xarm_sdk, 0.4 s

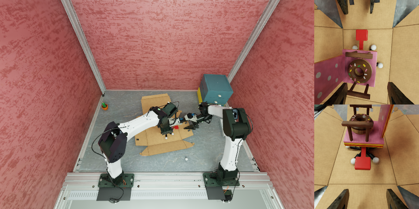R 341 -130 65, -12 86 -50, 98 18 6, 52. L 279 3 135, 24 -26 -94, -96 -20 -19, 62. Camera -130 85 869, 64 -2 -77, -1 -100 2
right.set_servo_cartesian([341.1, -130.0, 65.4, 172.8, -59.5, 106.4])
right.set_gripper_position(474)
left.set_servo_cartesian([278.8, 2.9, 135.1, -168.8, -17.2, -81.5])
left.set_gripper_position(561)

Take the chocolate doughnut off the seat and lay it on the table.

right.set_servo_cartesian([333.3, -125.5, 80.5, 178.5, -65.7, 100.3])
left.set_servo_cartesian([284.2, 4.2, 124.9, -166.0, -14.1, -83.7])
left.set_gripper_position(569)
